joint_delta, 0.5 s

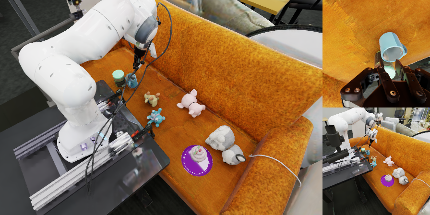R joints 12 75 29 -82 -14 139 -114, 457 408 159, -35 16 -92, -53 -85 5, 32. Camera 1 -451 1056, 35 43 -83, 78 -63 0

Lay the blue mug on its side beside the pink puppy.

R499556520554498485443501
